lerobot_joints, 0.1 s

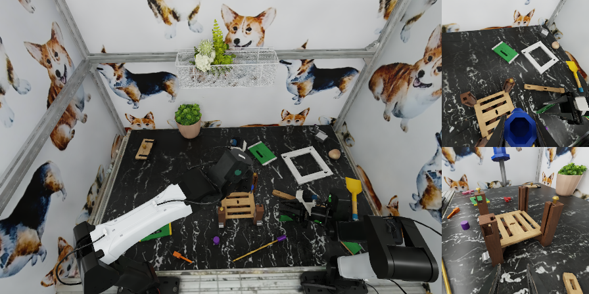R joints -7 80 9 39 -73 -29, 235 -171 104, 36 92 -17, 93 -37 -3, 30. L joints -57 82 84 -41 -19 -33, 264 -13 303, 66 -44 -61, -38 -90 23, 28. Camera -130 61 891, 64 -1 -76, -3 -100 -1
{"right_j1.pos": -6.9, "right_j2.pos": 79.8, "right_j3.pos": 9.4, "right_j4.pos": 38.8, "right_j5.pos": -72.6, "right_j6.pos": -29.1, "right_grip.pos": 32, "left_j1.pos": -57.0, "left_j2.pos": 82.5, "left_j3.pos": 84.0, "left_j4.pos": -41.0, "left_j5.pos": -19.1, "left_j6.pos": -32.6, "left_grip.pos": 30}

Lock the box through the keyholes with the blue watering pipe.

{"right_j1.pos": -7.0, "right_j2.pos": 81.6, "right_j3.pos": 9.6, "right_j4.pos": 37.5, "right_j5.pos": -73.6, "right_j6.pos": -33.4, "right_grip.pos": 32, "left_j1.pos": -59.2, "left_j2.pos": 93.9, "left_j3.pos": 98.3, "left_j4.pos": -57.8, "left_j5.pos": -31.5, "left_j6.pos": -44.0, "left_grip.pos": 0}
